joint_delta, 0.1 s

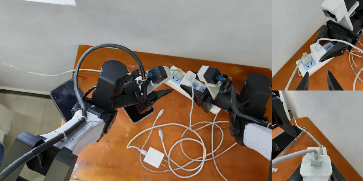R joints 1 122 53 37 -57 -28, 442 -75 59, 44 85 -28, 89 -46 1, 41. L joints -17 111 51 29 41 21, 410 -10 90, 43 -81 -39, -88 -47 2, 30. Camera 165 35 846, 28 4 -96, 13 -99 0

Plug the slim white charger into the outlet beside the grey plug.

R500509501504500503459 L492504517493492494493
